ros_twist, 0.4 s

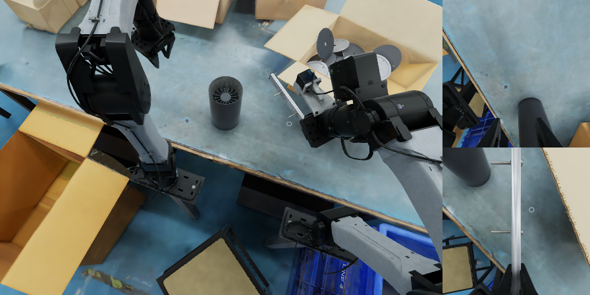R 198 -92 199, 35 27 -90, 73 -68 8, 9. L 262 326 202, 2 -2 -100, 95 -31 3, 39. Camera -127 4 703, 37 14 -92, 34 -94 -1

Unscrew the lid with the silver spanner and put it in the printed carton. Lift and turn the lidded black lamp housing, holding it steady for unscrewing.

right_twist: {linear: {x: -0.027, y: -0.013, z: -0.107}, angular: {x: -0.01, y: 0.07, z: 0.09}}
right_gripper: {position: 0.000}
left_twist: {linear: {x: -0.026, y: 0.115, z: 0.001}, angular: {x: 0.02, y: -0.01, z: 0.00}}
left_gripper: {position: 0.039}
